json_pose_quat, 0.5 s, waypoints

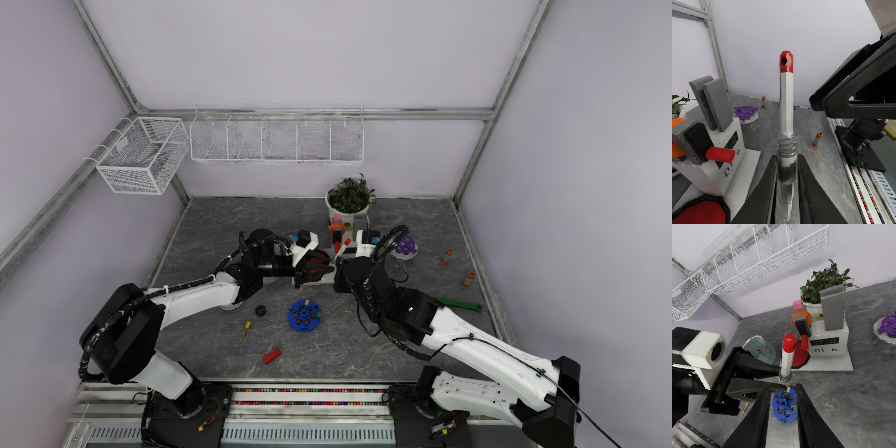R 252 -86 288, 84 35 -42, 16 -89 -43, 27. L 277 -45 230, 11 -98 -17, -98 -14 13, 18. Camera -132 -64 886, 64 0 -77, 0 -100 0
{"right": {"position": [0.252, -0.086, 0.288], "rotation": [0.231, -0.841, 0.040, -0.487], "gripper": 0.027}, "left": {"position": [0.277, -0.045, 0.230], "rotation": [0.460, 0.604, -0.469, 0.452], "gripper": 0.018}}

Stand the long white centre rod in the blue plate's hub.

{"right": {"position": [0.288, -0.078, 0.275], "rotation": [0.223, -0.833, 0.036, -0.505]}, "left": {"rotation": [0.459, 0.605, -0.468, 0.451], "gripper": 0.000}}
